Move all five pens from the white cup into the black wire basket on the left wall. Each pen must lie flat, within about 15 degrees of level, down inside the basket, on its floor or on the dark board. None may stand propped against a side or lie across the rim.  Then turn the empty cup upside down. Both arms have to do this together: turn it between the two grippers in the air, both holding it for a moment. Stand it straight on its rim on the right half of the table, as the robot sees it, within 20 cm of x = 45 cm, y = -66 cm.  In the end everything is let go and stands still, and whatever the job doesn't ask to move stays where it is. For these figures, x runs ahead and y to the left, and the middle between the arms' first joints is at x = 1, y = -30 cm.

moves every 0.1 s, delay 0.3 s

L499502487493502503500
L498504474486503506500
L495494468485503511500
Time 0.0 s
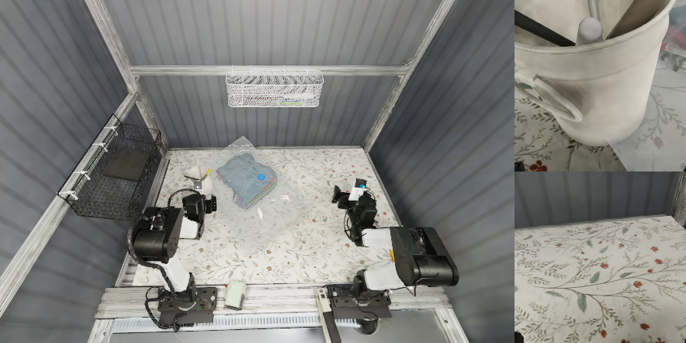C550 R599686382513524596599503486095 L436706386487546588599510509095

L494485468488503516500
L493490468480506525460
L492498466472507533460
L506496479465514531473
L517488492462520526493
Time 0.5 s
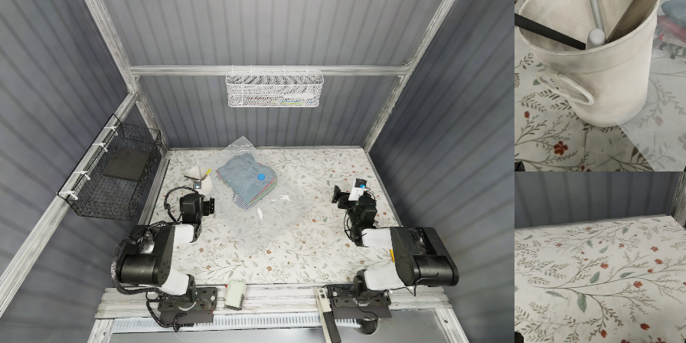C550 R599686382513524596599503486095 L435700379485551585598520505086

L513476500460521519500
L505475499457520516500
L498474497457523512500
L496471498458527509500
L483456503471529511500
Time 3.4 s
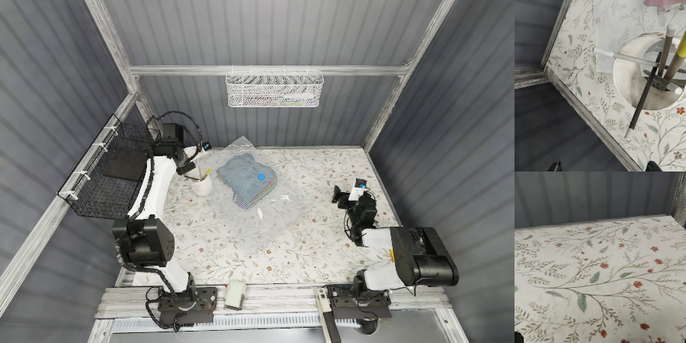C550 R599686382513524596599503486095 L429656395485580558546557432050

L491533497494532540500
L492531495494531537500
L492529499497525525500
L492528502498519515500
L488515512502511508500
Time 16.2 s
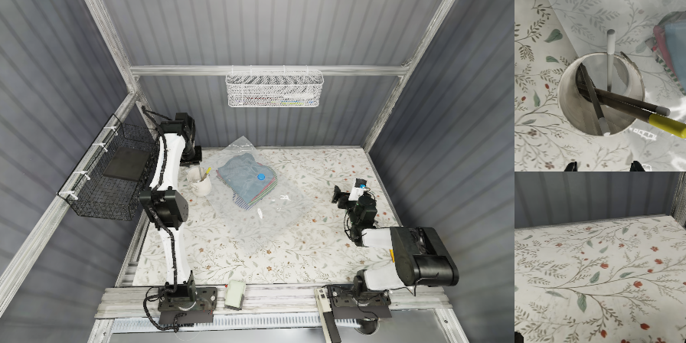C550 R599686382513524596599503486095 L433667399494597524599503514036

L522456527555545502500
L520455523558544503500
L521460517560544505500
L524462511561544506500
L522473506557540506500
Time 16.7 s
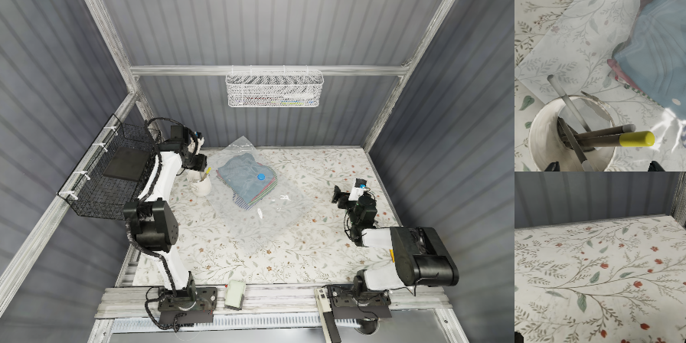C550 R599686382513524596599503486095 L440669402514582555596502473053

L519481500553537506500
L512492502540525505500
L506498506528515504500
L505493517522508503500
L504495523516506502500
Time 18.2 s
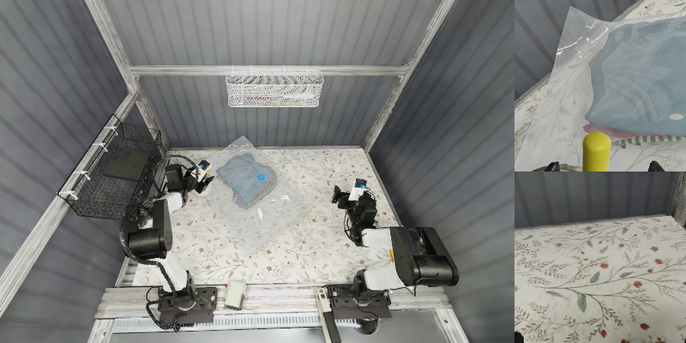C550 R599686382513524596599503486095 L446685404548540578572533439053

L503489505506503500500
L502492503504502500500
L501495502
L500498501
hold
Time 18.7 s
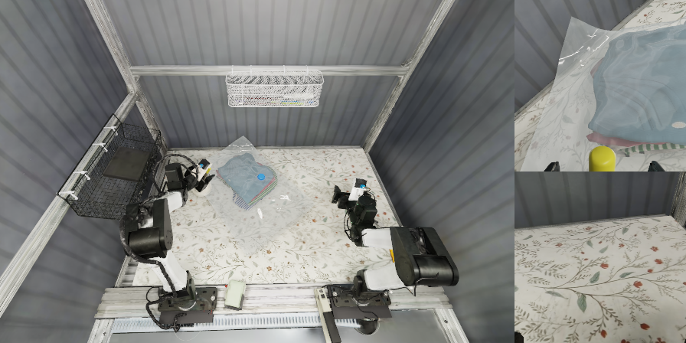C550 R599686382513524596599503486095 L447683405550537578571535438053

hold
L499502500
L499502500
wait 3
L499501500499500500460
L499501500499500500460
L499501500499500500465
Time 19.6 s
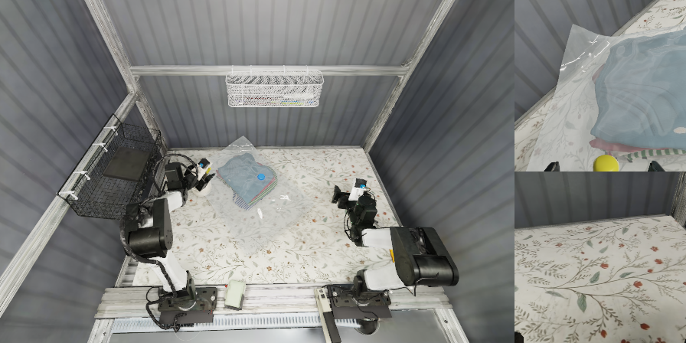C550 R599686382513524596599503486095 L447682405551536578570536438053

L500502499499500500486
L499502499499500500490
L500502499499500500491
L500502499499500500491
L500502499
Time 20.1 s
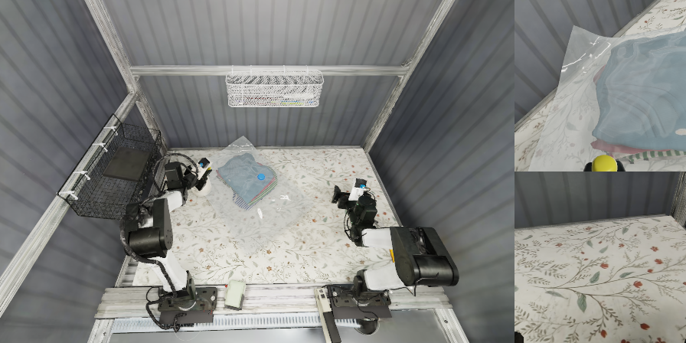C550 R599686382513524596599503486095 L447682406551535579570536438011

L499502499
L500502499
L501502499
L500502499
L500502499
L500502499
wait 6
L503493498497499495491
L507484497495499489491
L507472498496498487491
L508460499497497486491
L507458500498499489491
L505458502499500492491
L500449511500501495491
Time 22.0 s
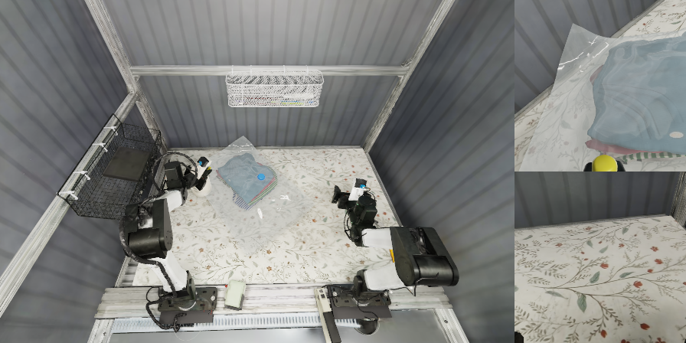C550 R599686382513524596599503486095 L448681405551537578573528438011

L495442519501501497491
L489434527503498501491
L486438530502496503491
L488452514495494506491
L490462498489491509491
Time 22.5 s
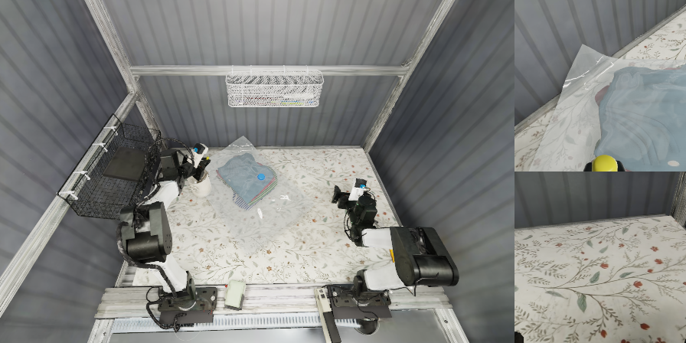C550 R599686382513524596599503486095 L448665410553535577576522438011

L490452480488488512491
L488437470490485514491
L489426464492483517491
L488421460494481518491
L485422455497480520491
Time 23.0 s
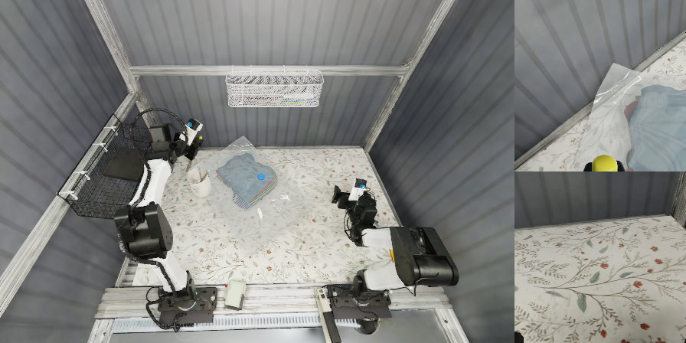C550 R599686382513524596599503486095 L443644415542543579579526444011

L481427452499479520491
L468445452499479519491
L456461455498478518491
L444488458492476511491
L437500459490474505491
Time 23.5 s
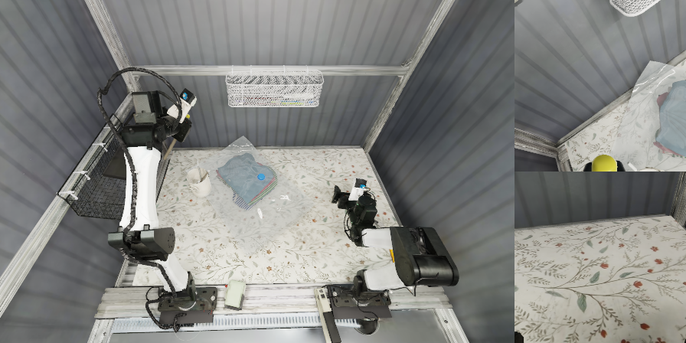C550 R599686382513524596599503486095 L440608402515547587581545462011

L434522464486474497491
L438537469483477491491
L443545475483478488491
L446543477485479487491
L455539483488481488491
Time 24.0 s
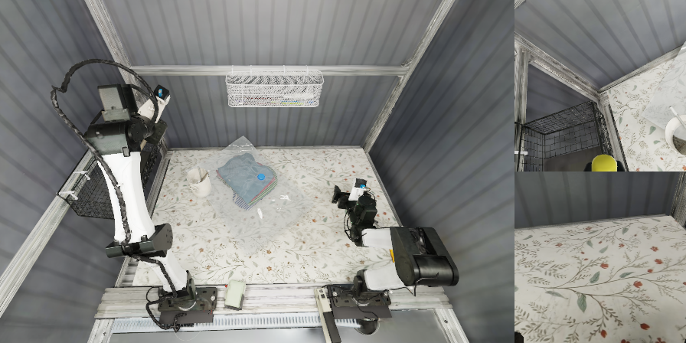C550 R599686382513524596599503486095 L419603387486556582584550480011

L461533487490484489491
L464516496498488495491
L462501503505491501491
L467506500505491503491
L472515497503489503491
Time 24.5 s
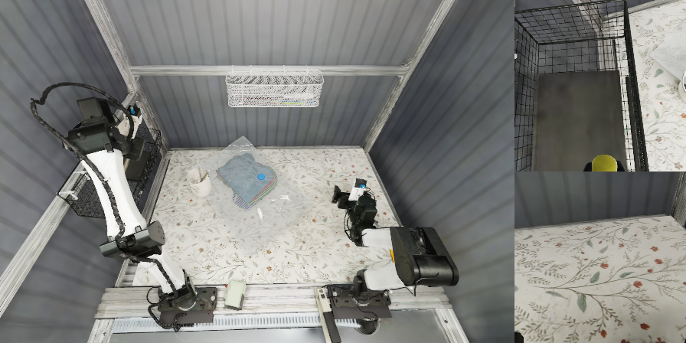C550 R599686382513524596599503486095 L397621378476575562593535494011

L484525497496491501491
L490523501493492501491
L489519508493493502491
L485528511490493502491
L483534514489494501490
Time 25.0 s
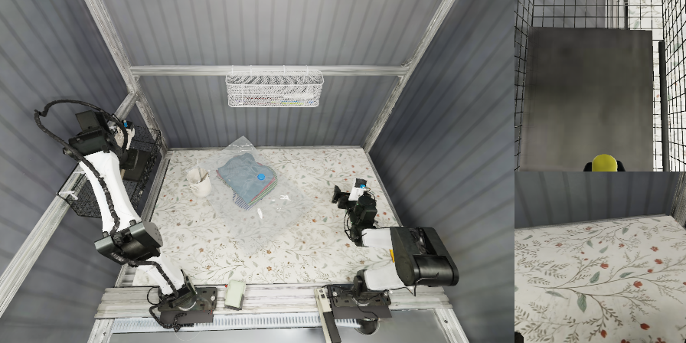C550 R599686382513524596599503486095 L388634376472581551595532501011

L482535516490495500490
L487524514495497500490
L492511512500499500490
L495500510504500501490
L496497509505500501490
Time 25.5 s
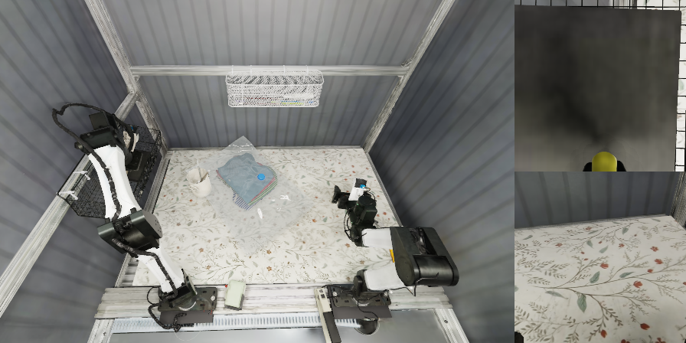C550 R599686382513524596599503486095 L384645379469587538594533501011

L496497509505500501514
L496496509505500501513
L496496509505500501512
L496495506504500501500
L497497503
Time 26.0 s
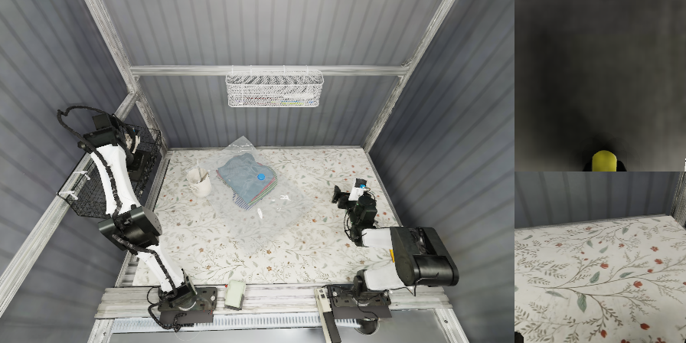C550 R599686382513524596599503486095 L384647380470588536595532500017

L498499501
hold
hold
hold
hold
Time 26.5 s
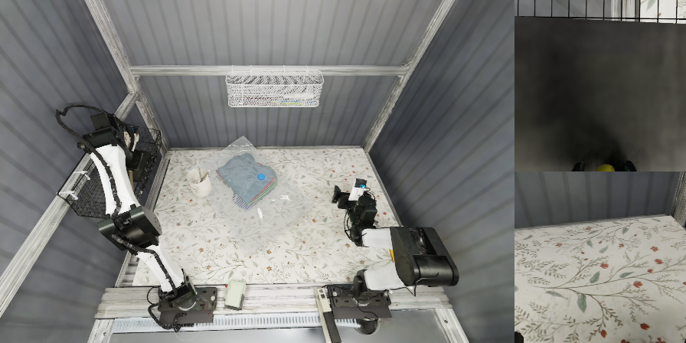C550 R599686382513524596599503486095 L383646382469587540594533501023

L511501489494499495500
L522502480490498491500
L524473493503497493500
L523446508517496496500
L536440514523497495500
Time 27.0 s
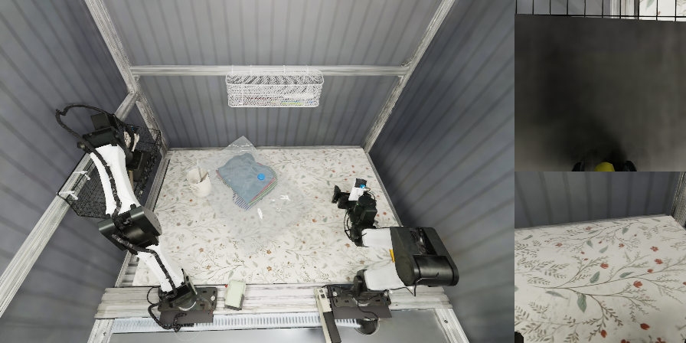C550 R599686382513524596599503486095 L383646381470587538595532501023

L549450510522497491500
L562472512516499486526
L567474519518500485526
L569484523519502484514
L567496524519503484500
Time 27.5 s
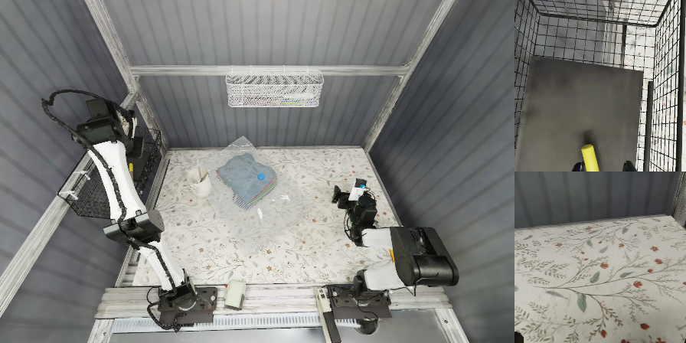C550 R599686382513524596599503486095 L394629385474580553596526509029

L558510519520503485500
L549515520523503486500
L535527513523502486500
L526533511523502487500
L517535506519501489500
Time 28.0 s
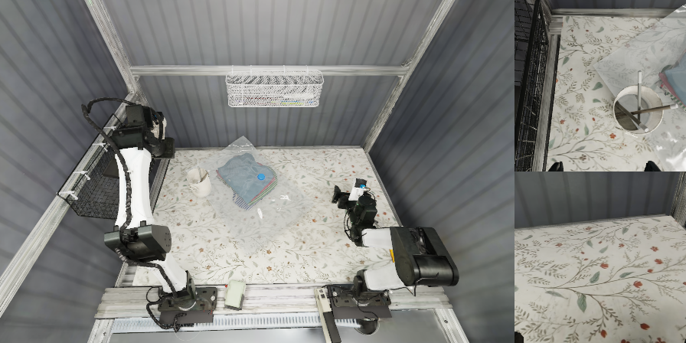C550 R599686382513524596599503486095 L420637389492578562600505505048

L513532504515502491500
L507520503511501496500
L504513500506501499500
L502498502506500501500
L501489503506500501500
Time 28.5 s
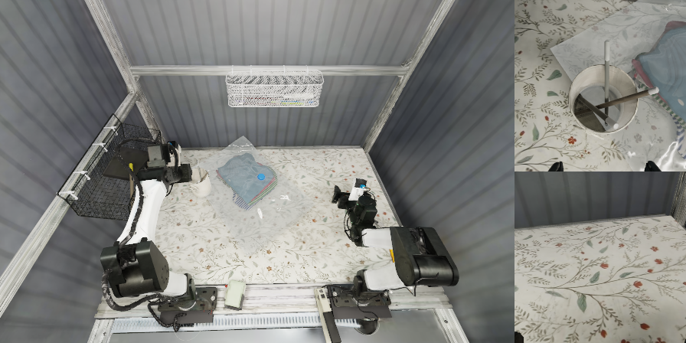C550 R599686382513524596599503486095 L429663385505574567599490504048

L501485503506500501500
L500485502506500501500
L501487502505500501500
L501488501504500501500
L501490501503500501500
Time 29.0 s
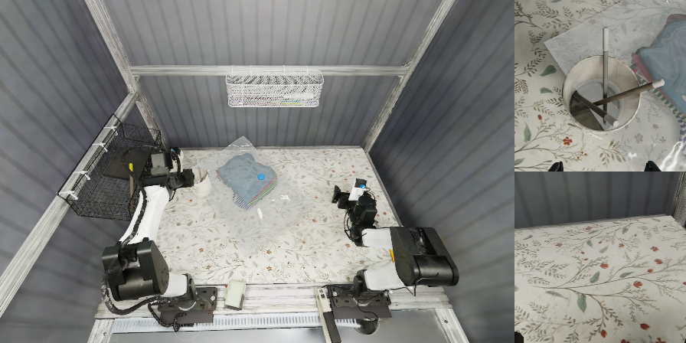C550 R599686382513524596599503486095 L429668385506573568599489504048

L500494501
L500496501
L500497501
L500498501
L500497501
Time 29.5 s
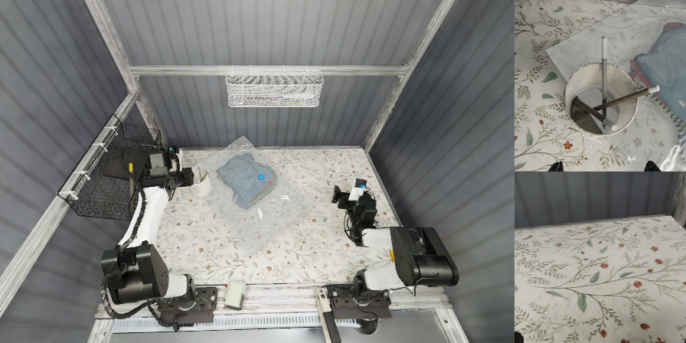C550 R599686382513524596599503486095 L429665385505571571599489503048

L500497501
L500498501
L500498501
L501498501
L500498501
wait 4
L502496516508500498500
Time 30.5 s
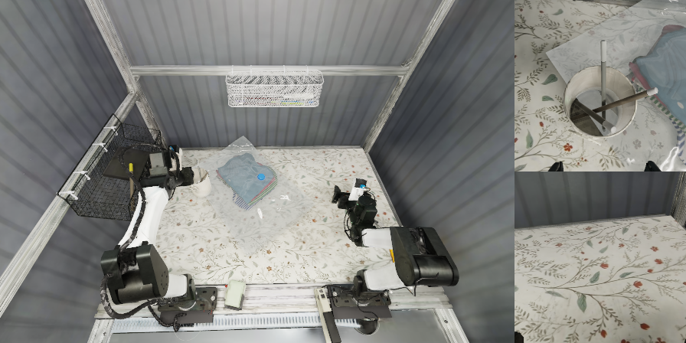C550 R599686382513524596599503486095 L430664386505570571599490503048

L504491533515499496500
L503498545519499495500
L504513550517499495500
L502524549515499495500
L502524549515499496500
L501522544514499498500
L500523540512499499500
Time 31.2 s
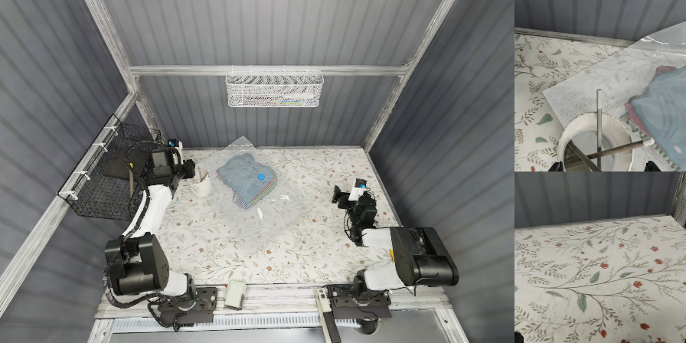C550 R599686382513524596599503486095 L430663398505557582599487503048

L500523532508499500500
L500523526505499500500
L502523521
L502522520
L503523519501500500500
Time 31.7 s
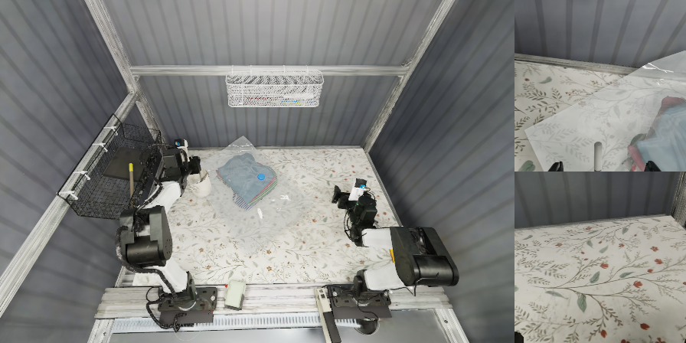C550 R599686382513524596599503486095 L430672413506546589599484502049

L503524518500501500500
L502523511498501500500
L501522505496501500500
L501516502497501500500
L501512501
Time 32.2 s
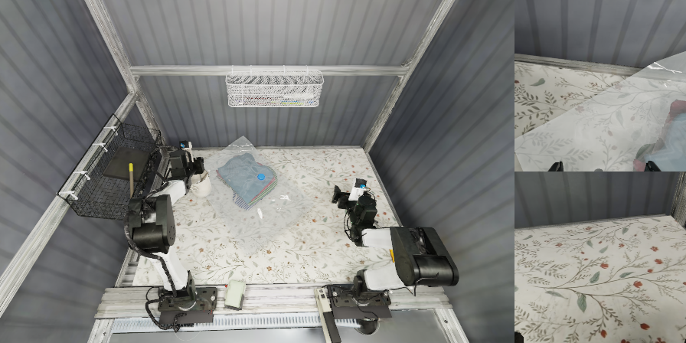C550 R599686382513524596599503486095 L431680419506546589599484501049

L501512501
L501512501
L501512501
L501512501
L501511501
L500506500
hold
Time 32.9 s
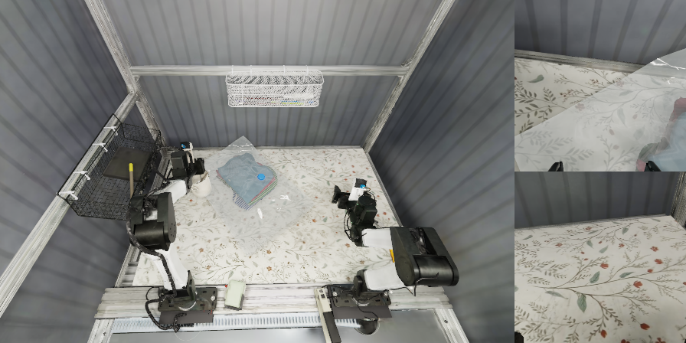C550 R599686382513524596599503486095 L431683420506547588599484502049

hold
hold
L500499500500500500460
L500500500500500500460
L500500500500500500470
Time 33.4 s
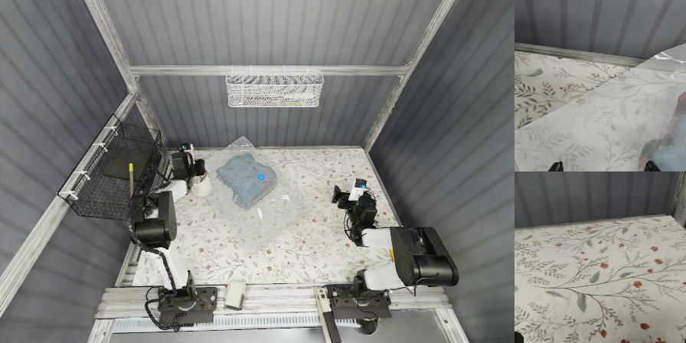C550 R599686382513524596599503486095 L431685420506548587599484502049

L500500500500500500492
L500500500500500500495
L500500500500500500495
L500500500500500500495
hold
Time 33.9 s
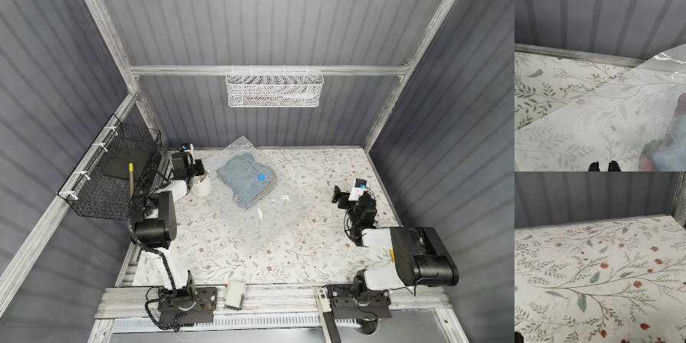C550 R599686382513524596599503486095 L431685420506548587599484502006

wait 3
L500491502501499505495
L499482503503498510495
L507476503503501510495
L512472501502504508495
L502461497500504506495
L490449493499503505495
L481437491500501504495
L477433489500500504495
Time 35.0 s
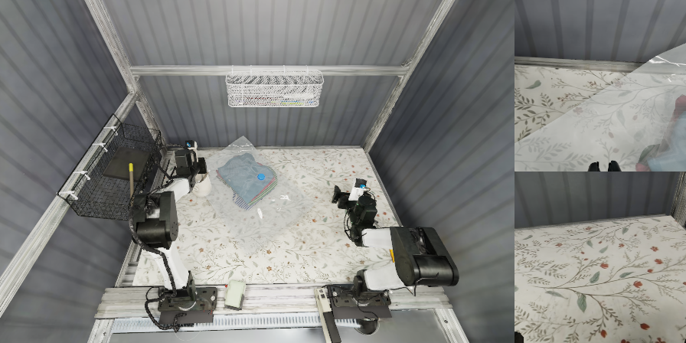C550 R599686382513524596599503486095 L434681422505547588600492499006

L474449483493496506495
L475466478485493509495
L485472467476493514495
L492471457470493518495
L496455449471494522495
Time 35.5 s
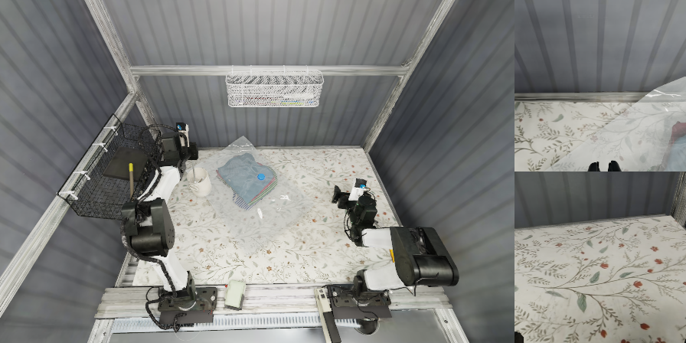C550 R599686382513524596599503486095 L428657423502545590600499498006

L501447444473495525495
L497449441477494528495
L492453439479493530495
L488457434484495530495
L486454431488497530495
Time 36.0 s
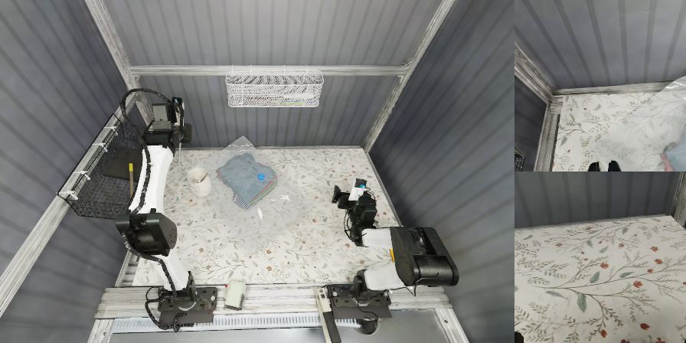C550 R599686382513524596599503486095 L428627413485555582598522504006

L481473435487501524495
L478482441487505518495
L466511454481504509495
L457531464478503502495
L447548471477496492495
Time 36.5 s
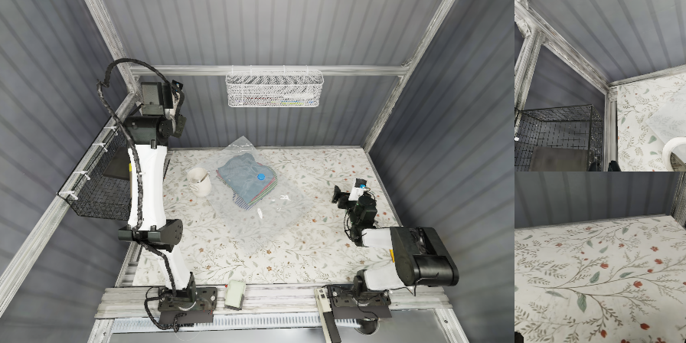C550 R599686382513524596599503486095 L427603394467551580586552502006

L445557474478492484495
L452555478481491481495
L459556485482492481495
L467552497486495484495
L469543504491497487495
